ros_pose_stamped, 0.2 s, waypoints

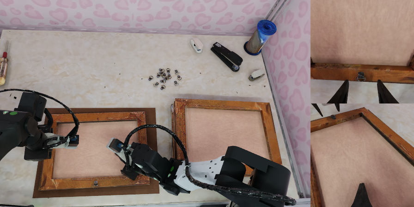R 200 52 38, 42 69 -59, 87 -50 3, 0. L 219 275 53, 2 -3 -100, -100 -5 -1, 47. Camera -8 11 863, 43 -10 -90, -4 -100 9
right_pose: {position: {x: 0.1998, y: 0.0520, z: 0.0379}, orientation: {x: -0.770, y: -0.451, z: -0.396, w: 0.216}}
right_gripper: {position: 0.0000}
left_pose: {position: {x: 0.2189, y: 0.2755, z: 0.0527}, orientation: {x: 0.725, y: -0.689, z: 0.015, w: 0.004}}
left_gripper: {position: 0.0471}

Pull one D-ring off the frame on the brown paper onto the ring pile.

right_pose: {position: {x: 0.1899, y: 0.0343, z: 0.0158}, orientation: {x: -0.781, y: -0.459, z: -0.372, w: 0.204}}
left_pose: {position: {x: 0.2137, y: 0.2816, z: 0.0370}, orientation: {x: 0.718, y: -0.696, z: -0.008, w: -0.009}}
left_gripper: {position: 0.0467}
